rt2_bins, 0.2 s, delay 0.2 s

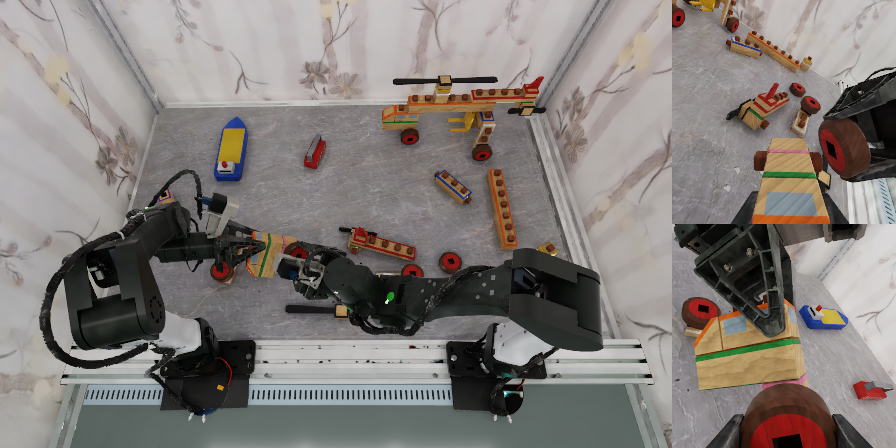R 179 107 157, 60 73 -33, 76 -39 53, 51. L 214 190 153, 18 -96 -20, -85 -25 46, 31. Camera -127 9 879, 47 2 -88, 1 -100 -2

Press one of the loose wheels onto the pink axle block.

0 128 128 129 128 128 128 228 128 128 128 128 128 128 255
